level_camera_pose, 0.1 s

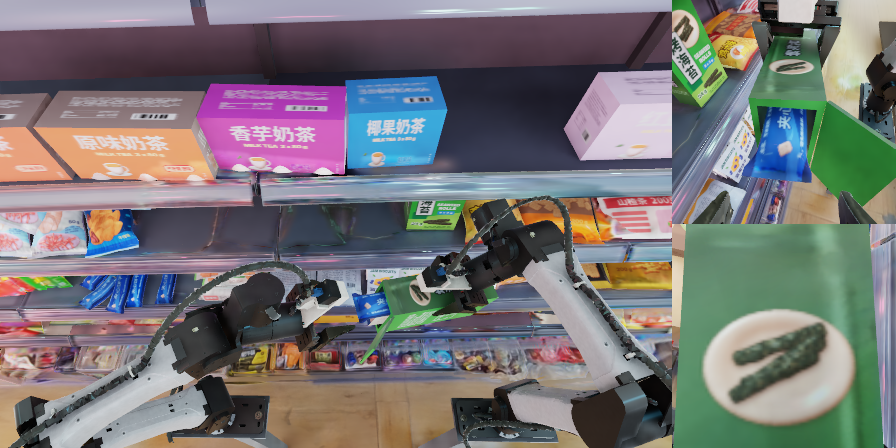R 178 704 311, -65 76 -5, -21 -11 97, 70. L -2 655 261, 85 42 31, 30 8 -95, 65. Camera 837, -2 82 57, 100 2 0
R545676328435576495479489597070 L499664315585542531530508405065

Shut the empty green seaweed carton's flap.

R545673326421561504491481598069 L494661312579542544548503412060
